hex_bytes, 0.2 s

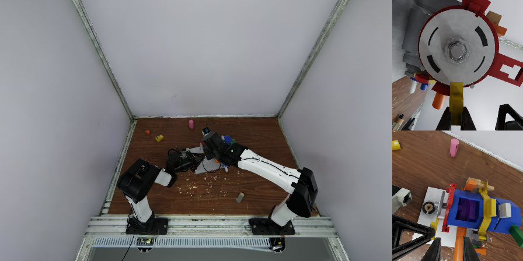R 63 687 461, -17 69 71, 91 -17 37, 26. L 25 774 454, 88 10 47, -7 -94 34, 13. Camera 910, -1 77 64, 100 2 0

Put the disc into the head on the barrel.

800800800800800800B997EC80384B800800800FEF
